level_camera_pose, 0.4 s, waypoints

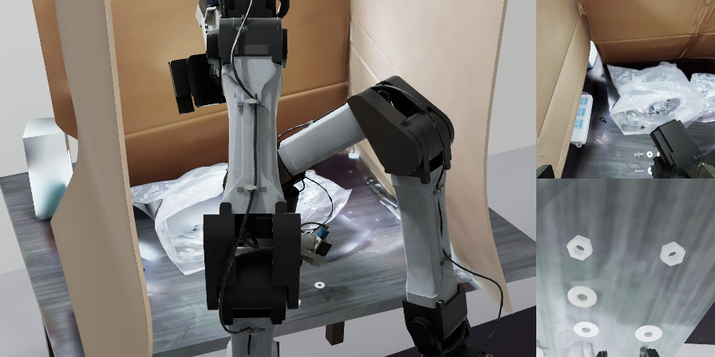R -8 808 1050, -16 99 -7, 50 2 -87, 24. L -77 421 998, -33 54 78, 92 0 39, 92. Camera 844, 0 49 87, 100 0 0
R498702513484599493550502413024 L481605499467554578592500539092

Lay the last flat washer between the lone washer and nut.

R520701527498600502557503418026 L481605499467554577592500539092
